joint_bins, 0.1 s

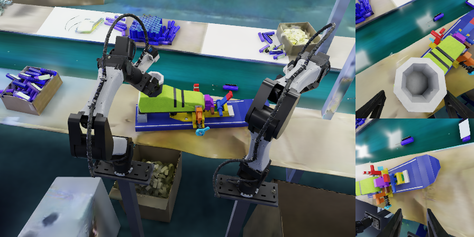R joints -29 82 72 -71 -35 -19, 281 -268 189, 40 43 -81, -2 -88 -48, 38. L joints 2 52 55 -54 19 28, 246 176 213, 60 -29 -74, -51 -86 -7, 89. Camera -579 -89 970, 66 12 -74, 19 -98 0

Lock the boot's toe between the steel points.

128 128 128 128 128 128 105 132 130 133 123 131 127 242
